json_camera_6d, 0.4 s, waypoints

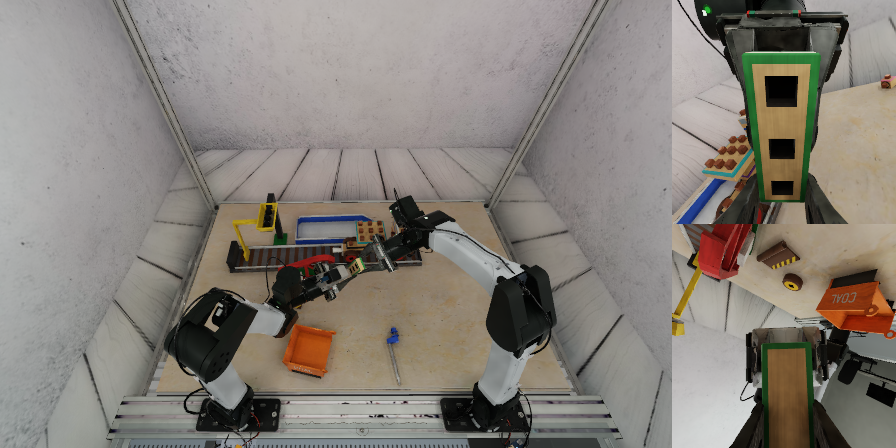R 60 112 781, -84 47 26, 42 88 -24, 31. L 40 129 810, 90 -34 28, 41 88 -24, 32. Camera 880, -1 -66 -75
{"right": {"position": [0.060, 0.112, 0.781], "rotation": [0.341, 0.099, 0.935, 0.416, 0.876, -0.245], "gripper": 0.031}, "left": {"position": [0.040, 0.129, 0.810], "rotation": [0.170, -0.327, -0.930, 0.409, 0.882, -0.235], "gripper": 0.032}}

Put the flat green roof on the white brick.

{"right": {"position": [0.060, 0.111, 0.779], "rotation": [0.341, 0.101, 0.935, 0.416, 0.875, -0.246], "gripper": 0.000}, "left": {"position": [0.039, 0.127, 0.810], "rotation": [0.173, -0.327, -0.929, 0.419, 0.878, -0.231], "gripper": 0.053}}
